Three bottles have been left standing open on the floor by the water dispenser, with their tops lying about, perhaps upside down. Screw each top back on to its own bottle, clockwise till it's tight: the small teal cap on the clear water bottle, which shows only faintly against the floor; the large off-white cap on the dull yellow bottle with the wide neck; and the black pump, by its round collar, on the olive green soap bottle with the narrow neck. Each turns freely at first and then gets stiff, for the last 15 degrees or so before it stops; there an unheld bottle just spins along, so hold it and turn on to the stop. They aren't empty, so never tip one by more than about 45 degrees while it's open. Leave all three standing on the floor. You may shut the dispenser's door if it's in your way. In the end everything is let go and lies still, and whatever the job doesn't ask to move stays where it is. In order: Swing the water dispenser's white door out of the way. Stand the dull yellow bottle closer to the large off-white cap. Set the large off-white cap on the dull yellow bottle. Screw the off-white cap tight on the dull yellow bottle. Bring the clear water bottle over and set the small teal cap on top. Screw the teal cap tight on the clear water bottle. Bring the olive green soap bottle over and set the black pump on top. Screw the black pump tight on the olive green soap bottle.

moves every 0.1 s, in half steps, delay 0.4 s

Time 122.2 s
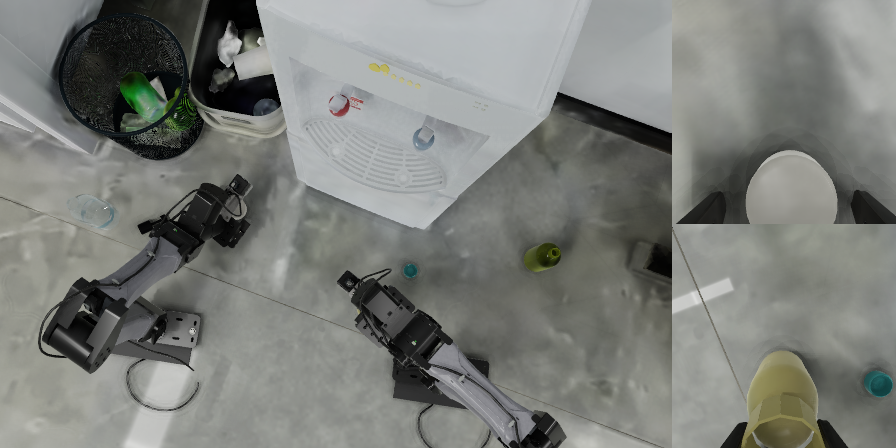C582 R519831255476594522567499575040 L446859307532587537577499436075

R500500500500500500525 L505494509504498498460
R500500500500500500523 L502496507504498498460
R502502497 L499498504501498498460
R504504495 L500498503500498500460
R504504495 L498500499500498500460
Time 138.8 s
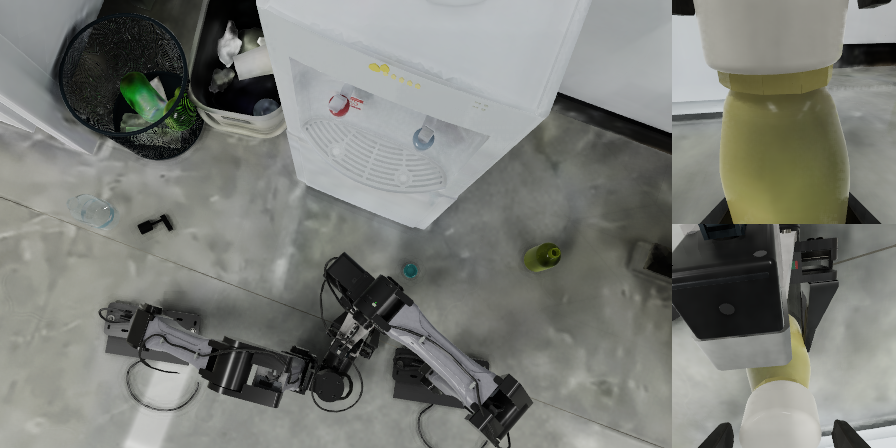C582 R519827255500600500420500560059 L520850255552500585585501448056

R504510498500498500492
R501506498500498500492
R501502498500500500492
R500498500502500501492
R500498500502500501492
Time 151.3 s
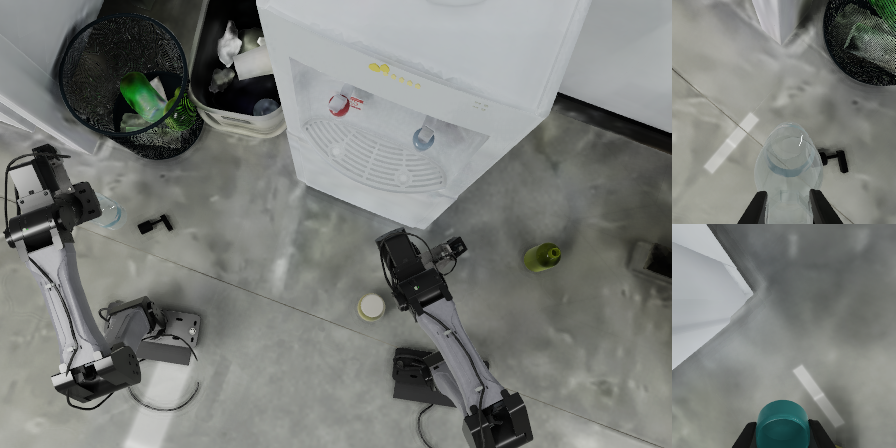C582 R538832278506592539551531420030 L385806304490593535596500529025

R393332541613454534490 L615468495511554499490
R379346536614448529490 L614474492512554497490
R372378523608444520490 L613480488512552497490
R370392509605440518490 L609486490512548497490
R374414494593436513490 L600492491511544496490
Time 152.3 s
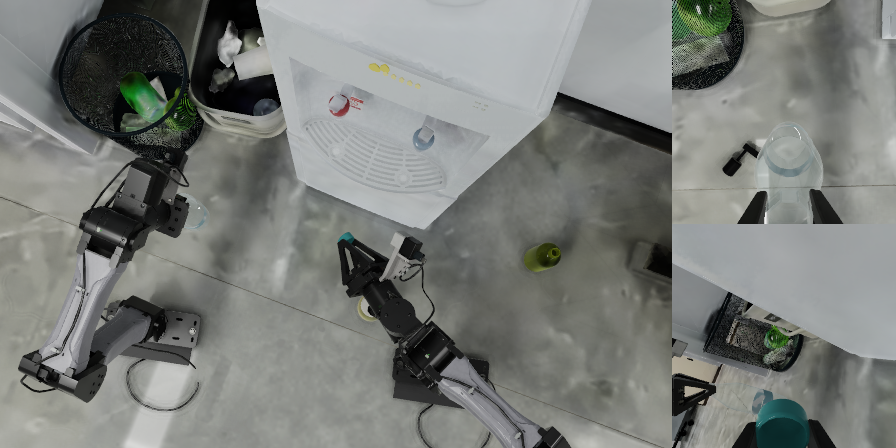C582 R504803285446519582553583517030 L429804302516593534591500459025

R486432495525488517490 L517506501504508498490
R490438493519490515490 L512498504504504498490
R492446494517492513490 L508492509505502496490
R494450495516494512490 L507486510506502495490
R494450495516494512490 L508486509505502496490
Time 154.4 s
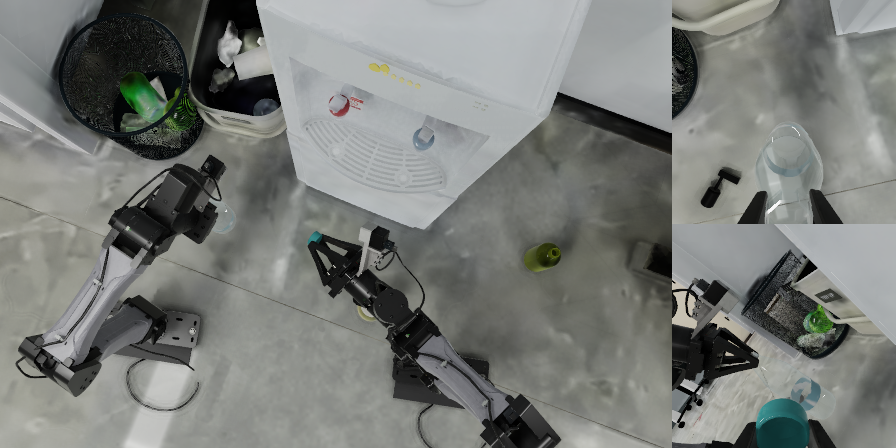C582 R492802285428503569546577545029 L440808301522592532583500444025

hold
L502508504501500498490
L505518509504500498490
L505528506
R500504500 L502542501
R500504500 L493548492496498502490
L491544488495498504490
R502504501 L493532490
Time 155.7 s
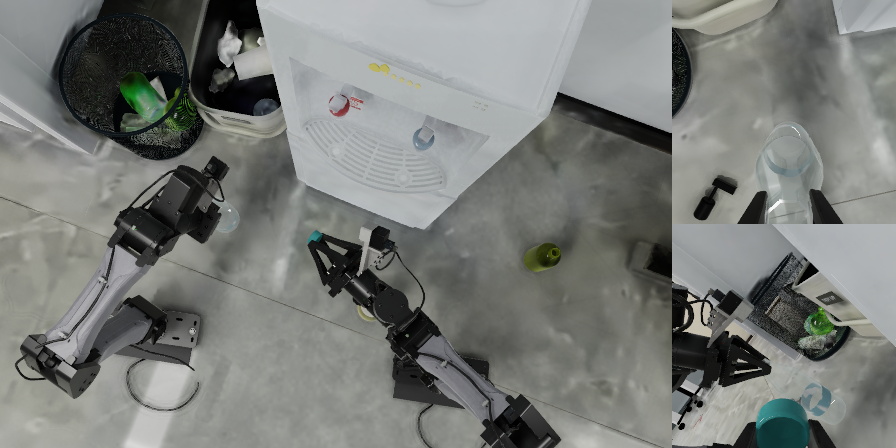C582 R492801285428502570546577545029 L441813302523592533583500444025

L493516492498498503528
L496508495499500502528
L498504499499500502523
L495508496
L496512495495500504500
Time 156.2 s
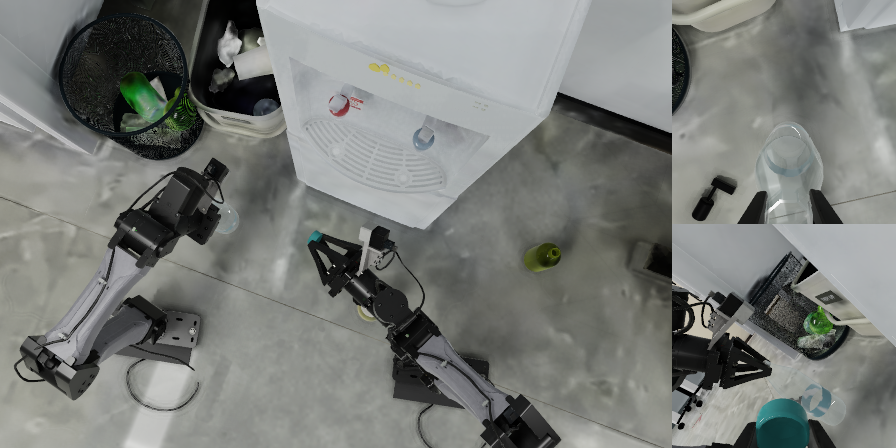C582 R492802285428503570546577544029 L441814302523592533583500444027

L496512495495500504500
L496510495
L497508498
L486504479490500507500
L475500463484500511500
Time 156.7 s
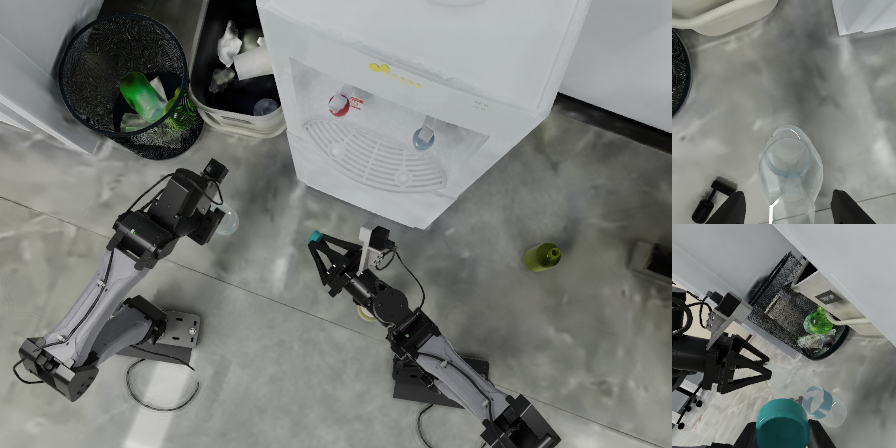C582 R492802285428503570546577544029 L441814302524591534583500444052

L475472443476494505500
L484442432474490495500
L524410445466478469510
L561402456458466450510
L582428465443460443506
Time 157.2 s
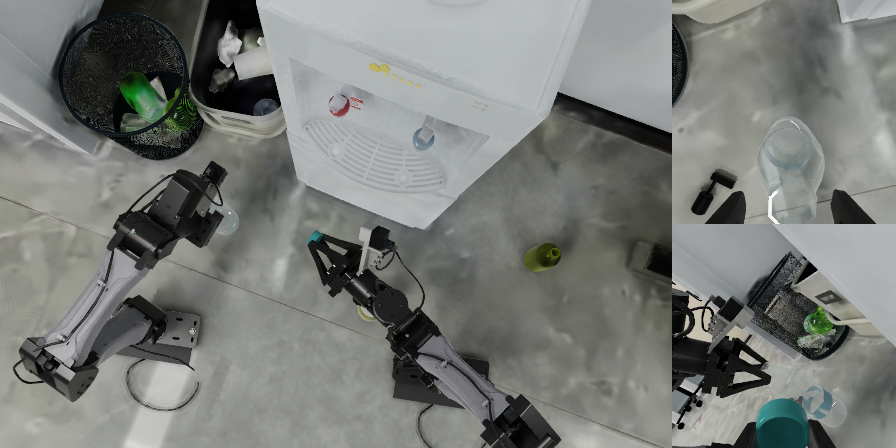C582 R492802285428503570546577544029 L439815298520594529583499444052

L592454469430456444500
L593470471422456448500
L597466476419454448500
L605454488421454442500
L615446498423454436500
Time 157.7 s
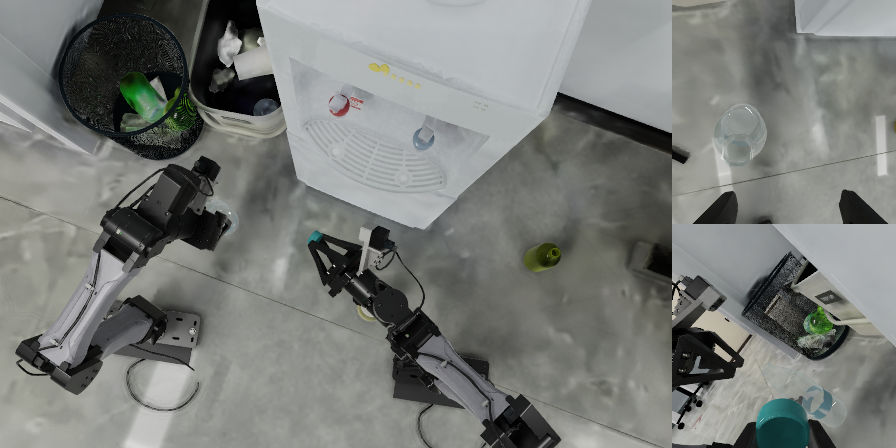C582 R492802285428503570546577544029 L447801294537591518587472459062

L620444501425458430500
L621446500428462427500
L596464490423470433500
L576466483425476437500
L553454487431482442500
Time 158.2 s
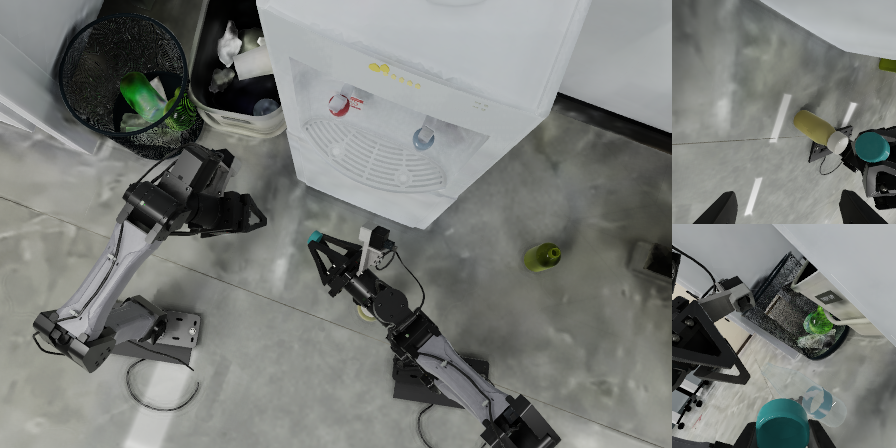C582 R492802285428503570546577544029 L467797292566575491575435511062

L537444491440488447500
L527460491455494460500
L518484483465498473500
L510486487479500481500
L506476492492502484500
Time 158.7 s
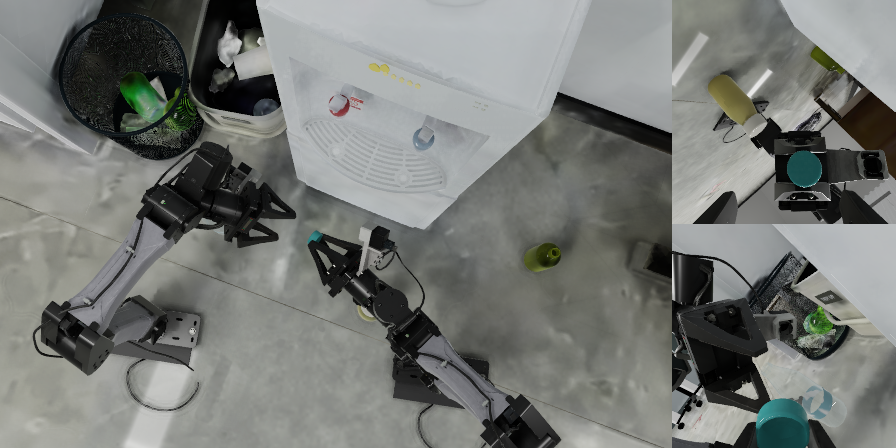C582 R492802285428503570546577544029 L480800289587545478549434558062

L504462495502504484500
L502464494504504485500
L500470493504504488500
L499474492503506490500
L498480493503504492500
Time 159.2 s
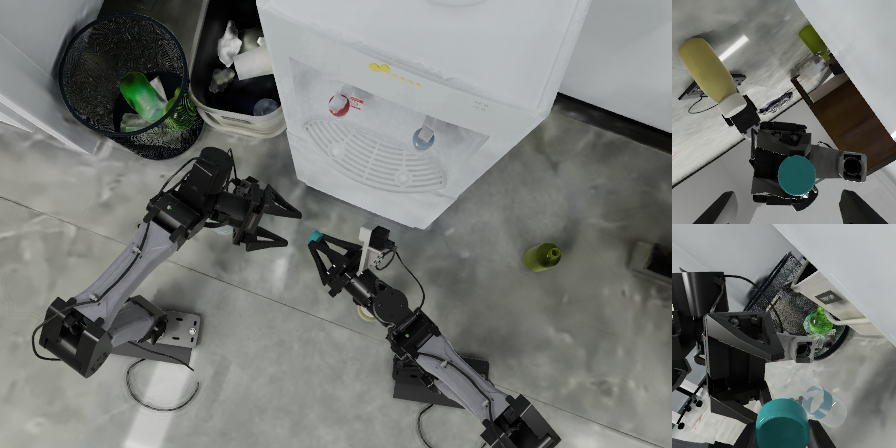C582 R492802285428503570546577544029 L482802289590535475542442570062

L498488496501504496500
L500492497
L500496500
hold
hold
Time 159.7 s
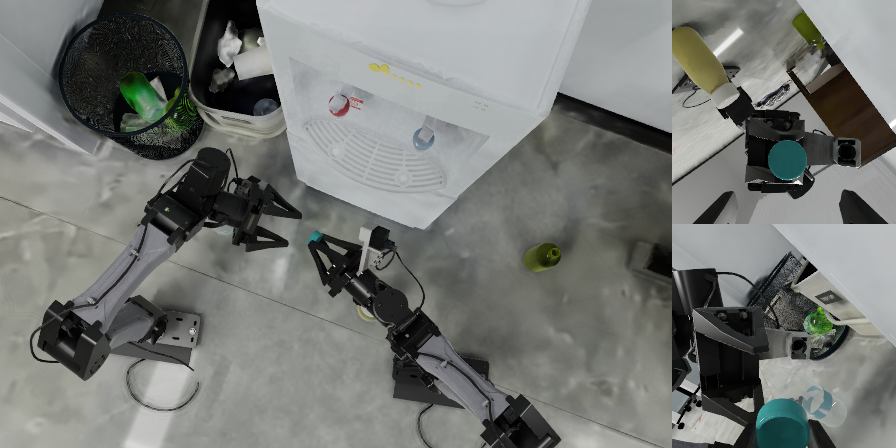C582 R492802285428503570546577544029 L482800288591531474540440569062

hold
hold
hold
hold
hold
hold
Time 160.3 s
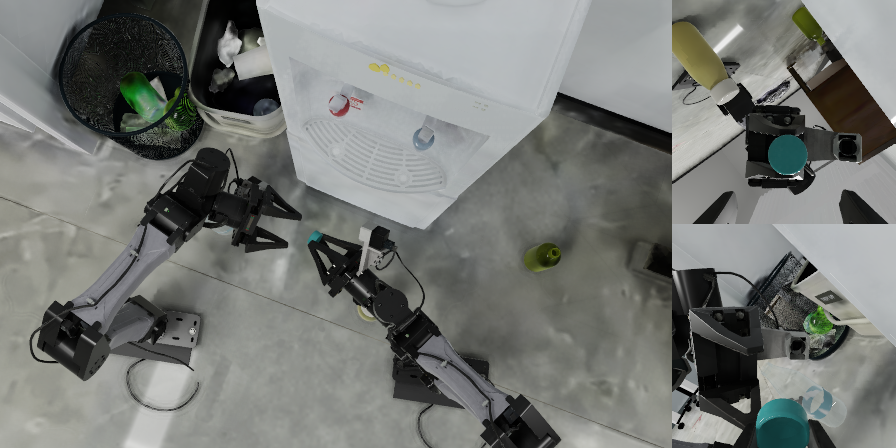C582 R492802285428503570546577544029 L482799287591531473540439568062

hold
hold
hold
hold
L522502501501494498500
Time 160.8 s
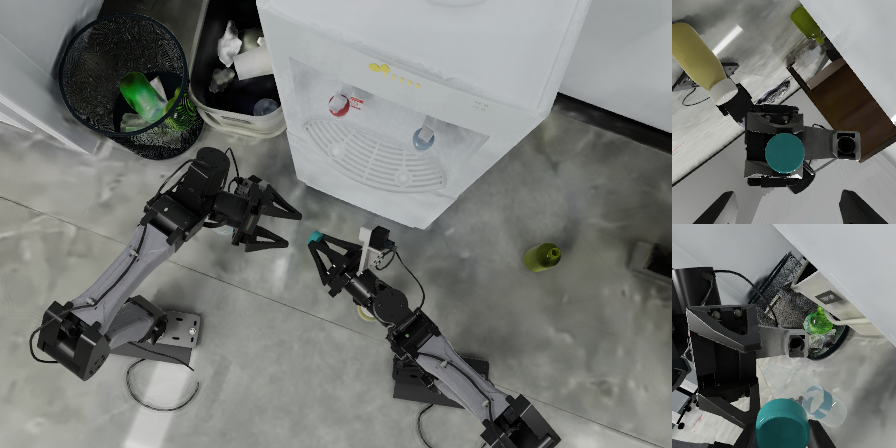C582 R492802285428503570546577544029 L482798288591530473540438567062

L542502502504490498500
L552508497504492498500
L553522493503492500500
L544530496499492502500
L540538498498494503500
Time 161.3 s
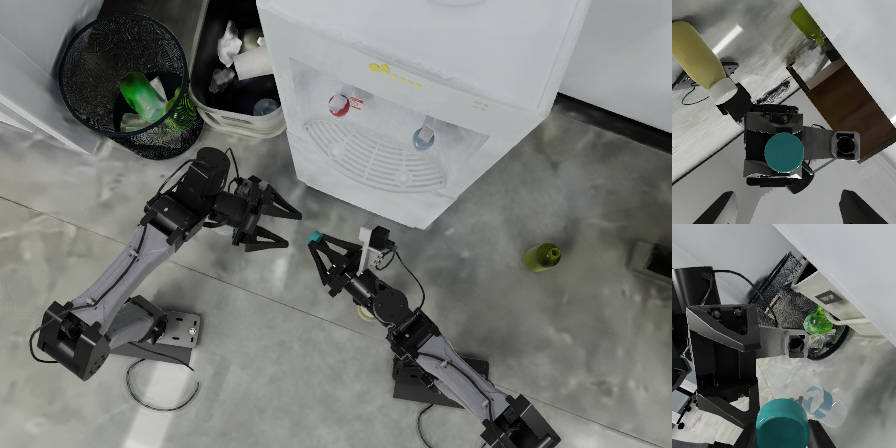C582 R492802285428503570546577544029 L484798287592530473540438568062

L529536502496494505500
L519536505496494505500
L512530507496494505500
L508528509498494503500
L507528508498494503500
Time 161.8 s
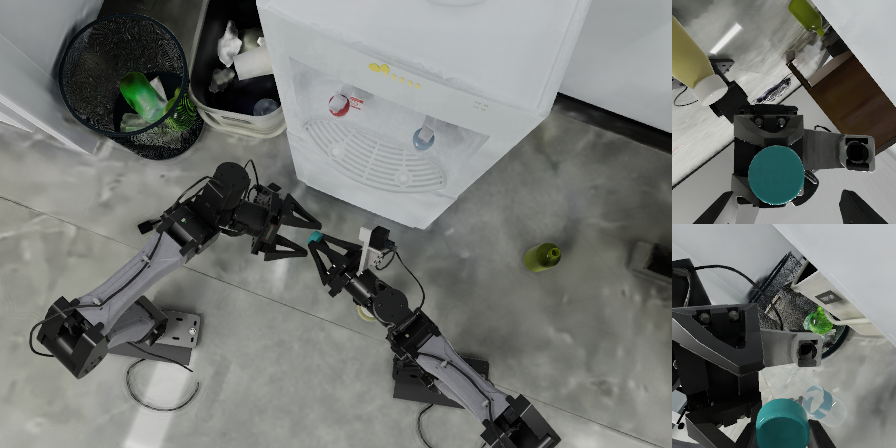C582 R492802285428503570546577544029 L492799283591530472541437566062

L507526508498494503500
L507528508498494503500
L507528508499494504500
L505524506499494504460
L504512505500496503460
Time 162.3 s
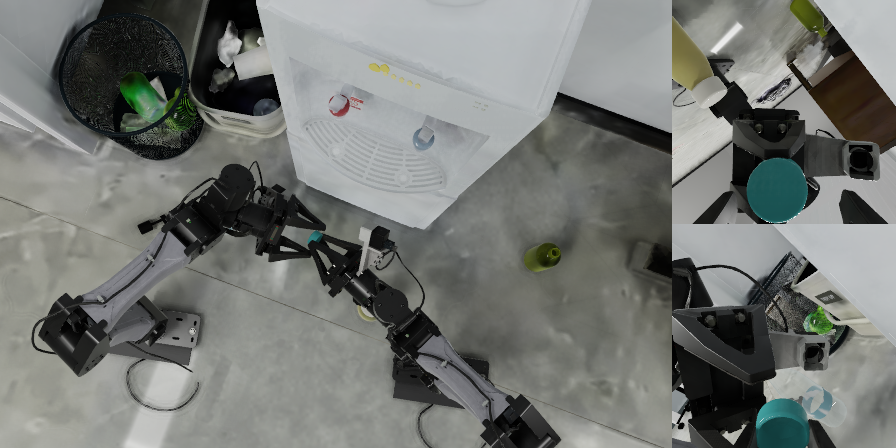C582 R492802285428503570546577544029 L493799283591529472541437567062

L502504504500498500460
L500502503500498500471
L500500503500498500471
L500500503500500500471
R500498500500500500525
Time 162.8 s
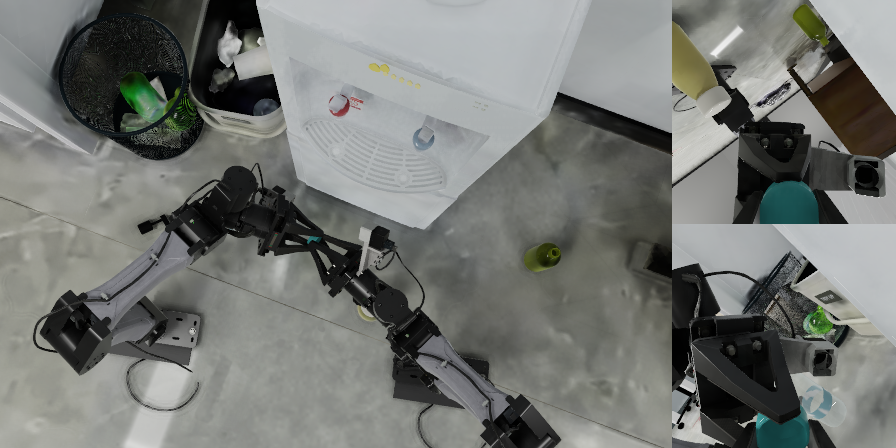C582 R492802285428503570546577544029 L493802283591531473541439568029

R500498500500500500525
R500498500500500500522
hold
L498496499
L498496499
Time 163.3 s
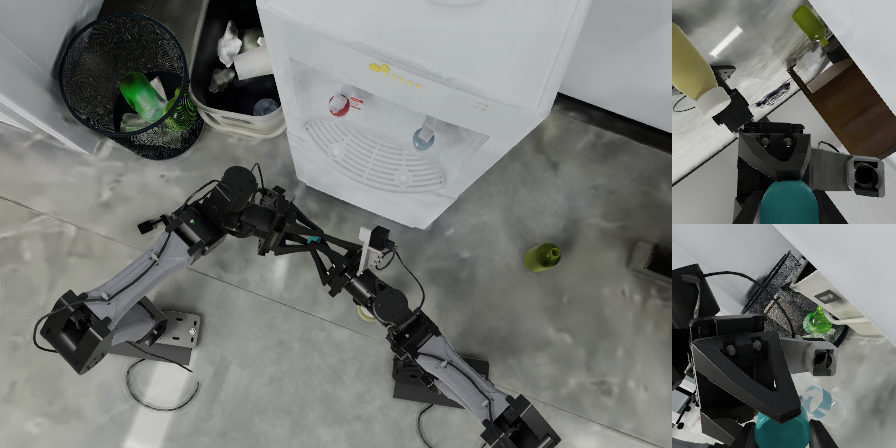C582 R492802285428503570547577544052 L494803284591531474540439568029

L498496499
R515520484492500494500 L500496497
R530540468487498487500 L500496497
R538518461494500495500 L466530504513504513490
R536504462500500500500 L433564514525504527490
R521508479 L412556516549506538490
R510520493 L405532515568508542490
R503532500492500494500 L404504497584520545490
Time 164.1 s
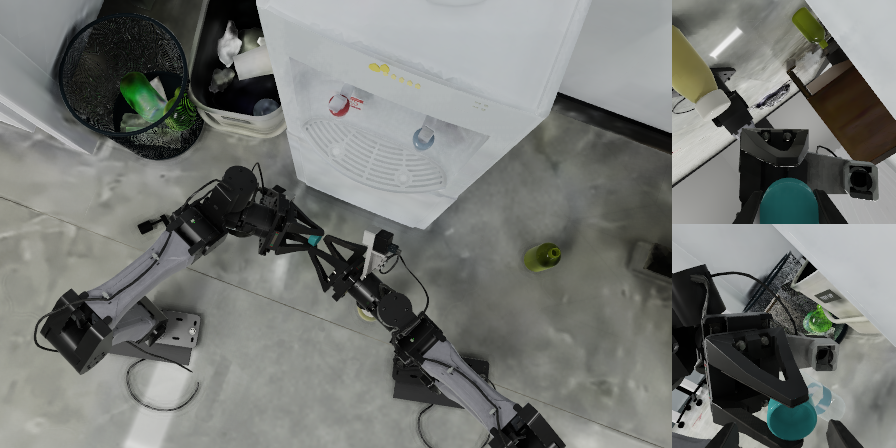C582 R496800281428503570546577545053 L493804284591532474541438567029

R500534503492500494500 L397490484593528546490
R500532503492500494500 L386492478592534551490
R500530503494500495500 L377498479591536555490
R500524503494500495500 L371498487590538557490
R500516500 L367494496590538557490
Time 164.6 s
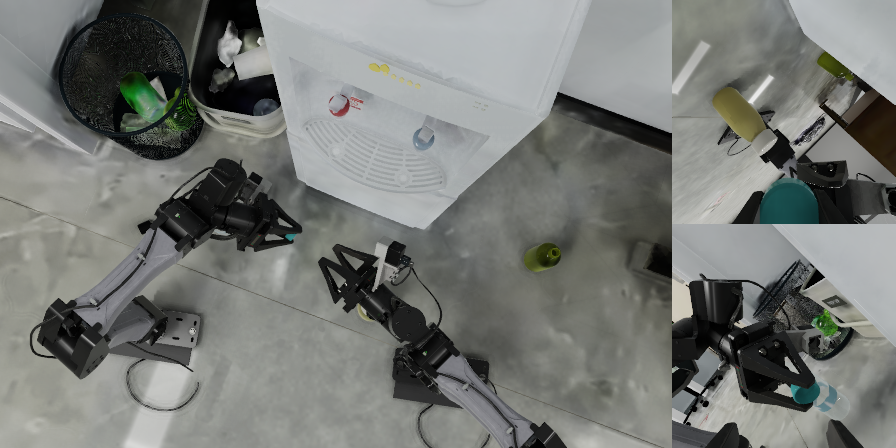C582 R498798279428499570544576547053 L481809287582555485556430544029

R498506499 L369488510592538558490
L369482523593538556490
L376482533589532555490
L385482538584528555490
L402488536574526552490
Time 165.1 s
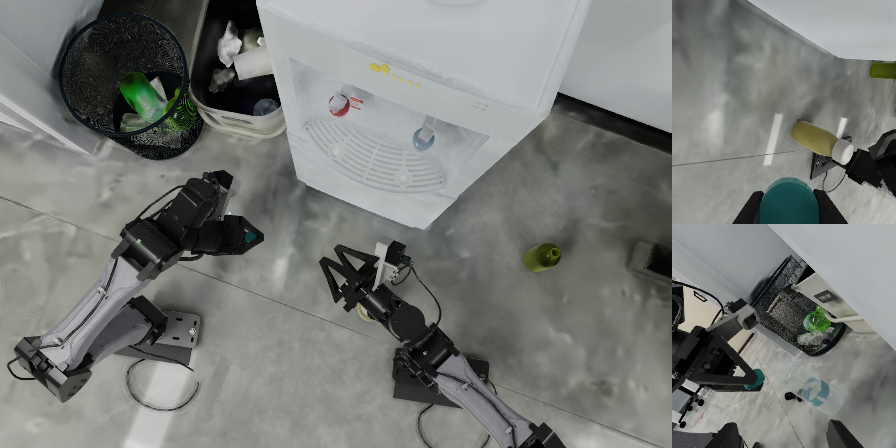C582 R499801279429502570546577545053 L462806285563577507577437491029

L413496534565522550490
L431516525547514544490
L445526519536510535490
L462524514525504524490
L473516512516502515490
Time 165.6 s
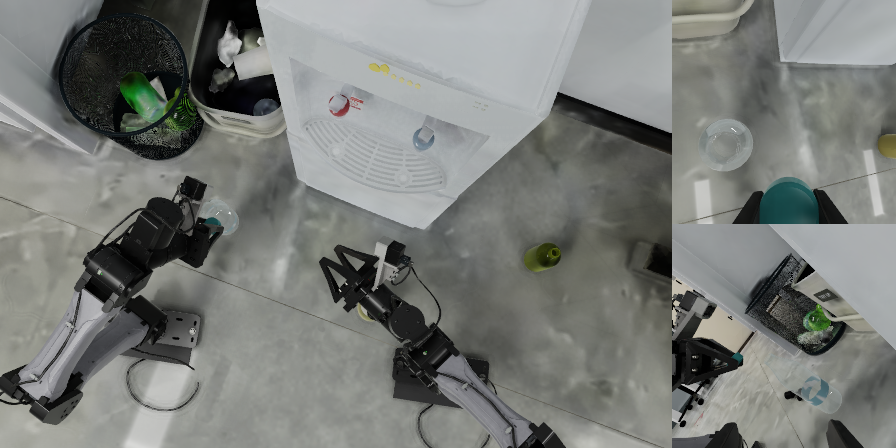C582 R499801279429502570546577545053 L444800291547579538583474452029

L481504511514500508490
L487500510511498506490
L488500509510496503490
L488498509509496502490
L490498507509496502490
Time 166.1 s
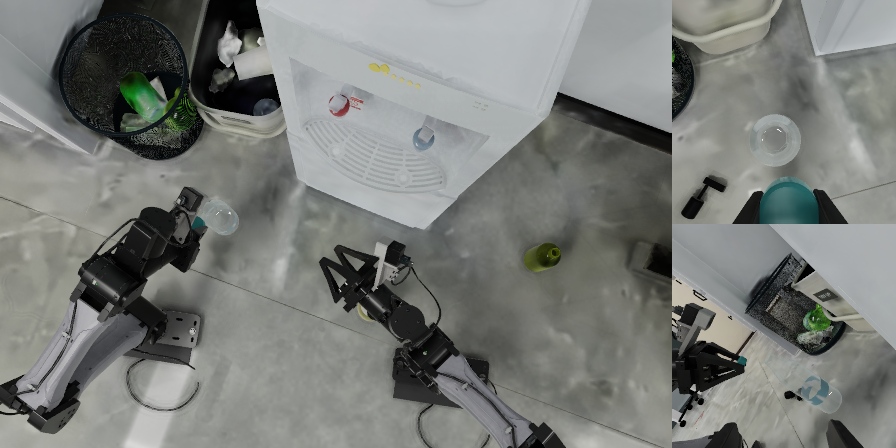C582 R499801279429503570546577545053 L437805292537580547582495443029

L490498507509498502490
L490498507506498502490
L492498507
L496500505
hold
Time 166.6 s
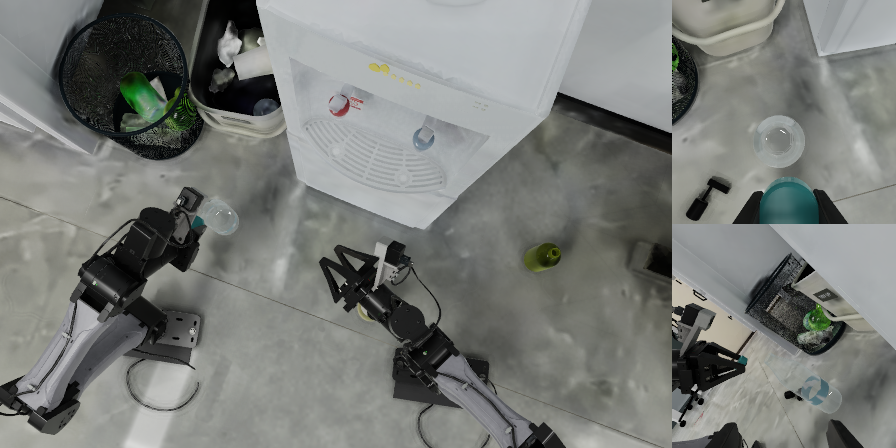C582 R499801279429503570546577545053 L437805292537579549582497443029

hold
hold
hold
L512498517503500500490
L523494535505500496490
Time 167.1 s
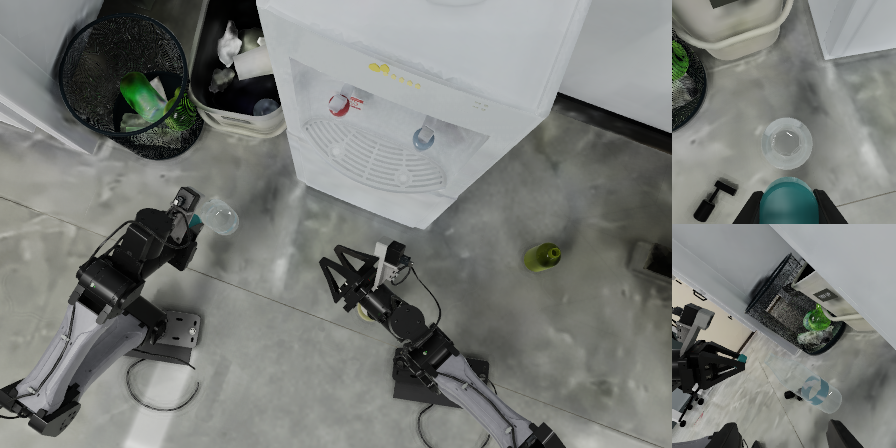C582 R499801279429503570546577545053 L436805293536579550583499444029

L525498537503500500490
L522502534499500502490
L513500523
L507492513
L505484506
L504482505
L505482504
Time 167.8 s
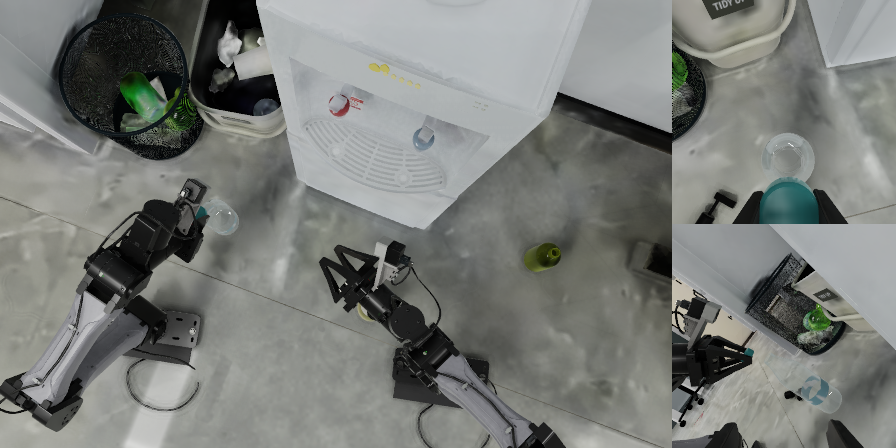C582 R499801279429503570546577545053 L439807298534580549583499444029

L505484504
L505484504
L503486502
L503490502
L502494501
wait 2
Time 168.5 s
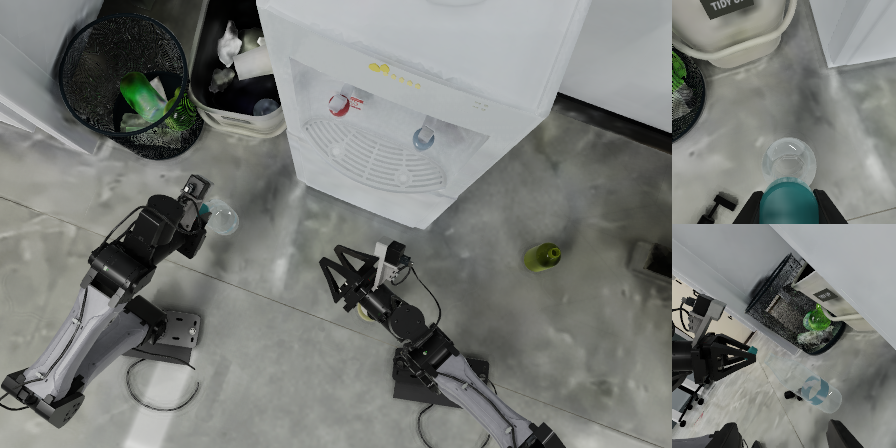C582 R499801279429503570546577545053 L439806299535579550583499444029

hold
hold
L505518504492500504490
L507532508487500507490
L509540512485500509490
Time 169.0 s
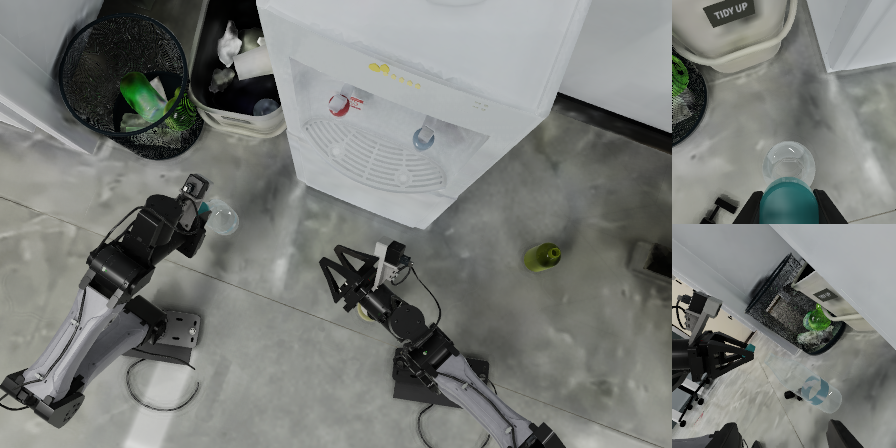C582 R499801279429503570546577545053 L439805299535578551583499444029

L507540510485500509490
L507536508485500509490
L505532506487500507490
L504526505489500504490
L502520501492500504490
L500512500
L500508500
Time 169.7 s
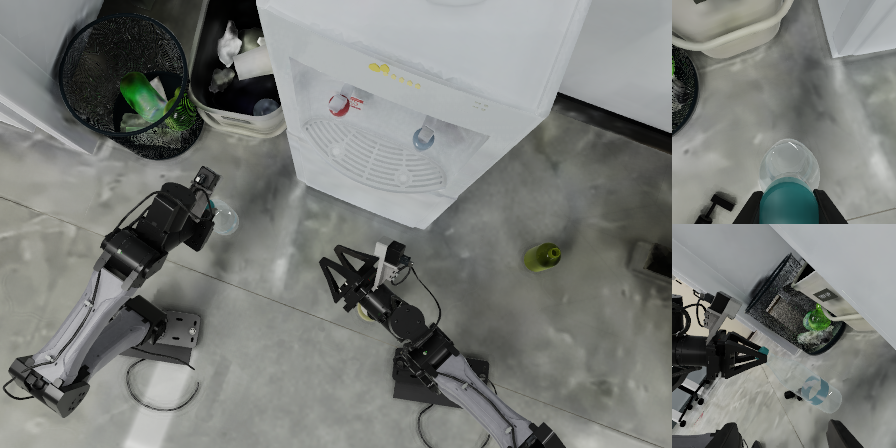C582 R499801279429503570546577545053 L441812301530585543583499444029

L500508500
L500508500
L500508497
L500508497
L500508497
L500508497
L498508496
L496508495
L496508495
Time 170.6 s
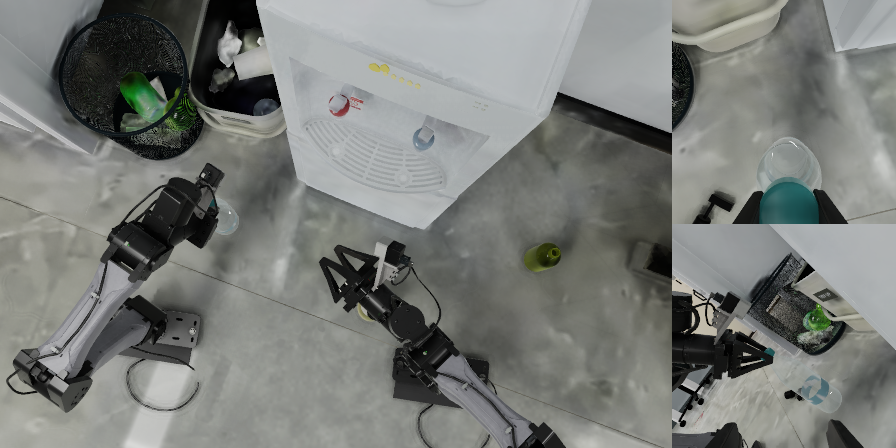C582 R499801279429503570546577545053 L441813302529586542583500444029

L496508495
L496508495
L496508495
R483494515519506489539 L496508495496500502525
R464488530537512475539 L496508495496500502525
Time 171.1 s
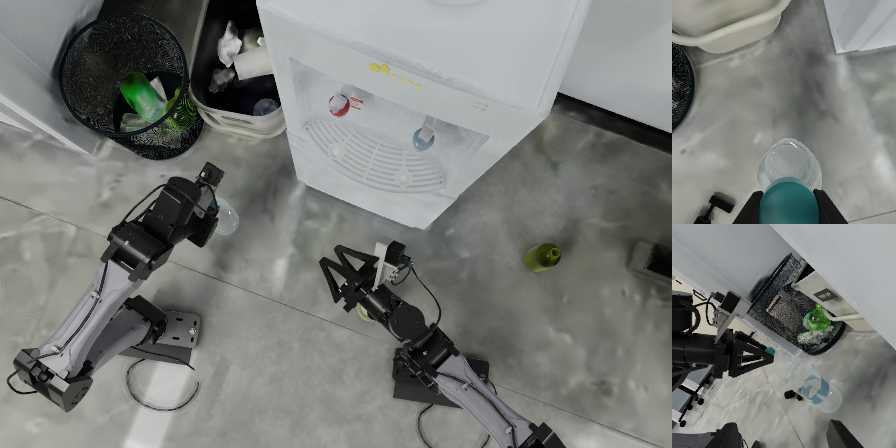C582 R499801279429503570546577545053 L441813303529586542583500444029

R428512541541514456521 L484498472490500507522
R408520548545518444500 L469482451484498508500
R383504547554516443500 L469456458486480499500
R369490546561512446500 L477430475493460487500
R353476541566504460500 L484434488491442483495
R345476537567496468500 L486450492485430481495
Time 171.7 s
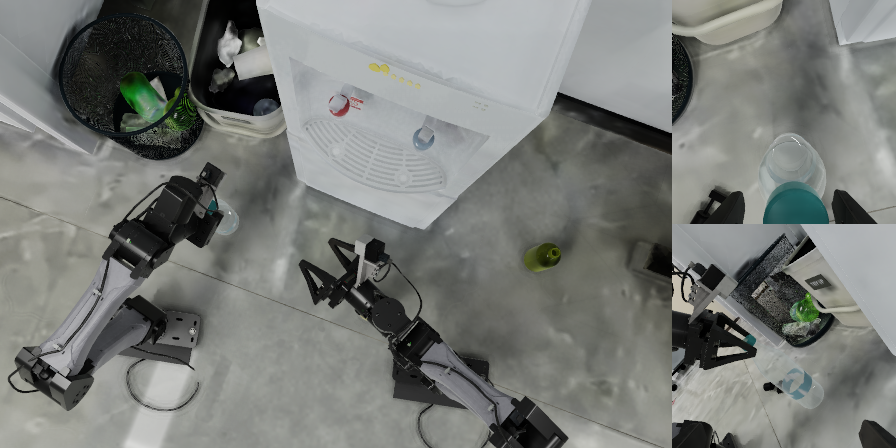C582 R490811281429512569559564549091 L440815301526589538583500444053

R361484537567488481500 L486466495479420484500
R378488535569480490500 L487478497475414486500
R423530544553484490500 L488482499475408486500
R453566547538486486500 L491482498475406486500
R481544538526492492500 L496484499477406487500
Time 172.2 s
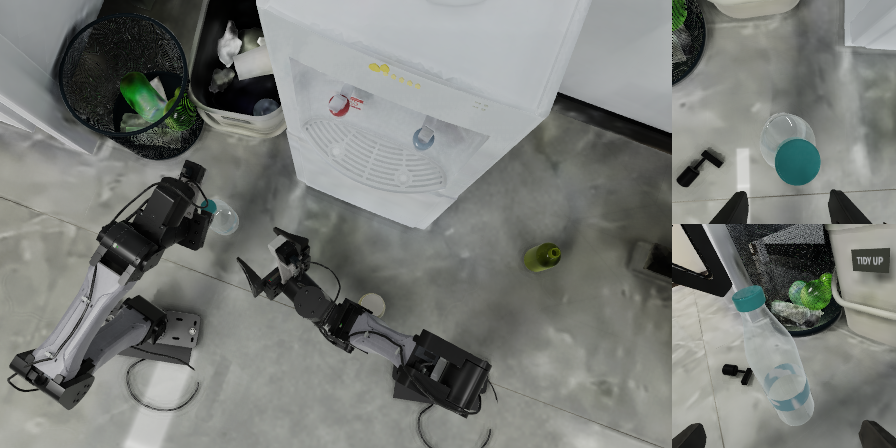C582 R457823287430517570572521567091 L437806298522591535595488472049

R488508529520496500500 L500488500476410489500
R485466513517496508500 L501496498477416490500
R481458508515496509500 L501498496478420493500
R487470507511498506500 L502500494479426494500
R487474507509498505500 L504498495480430493500
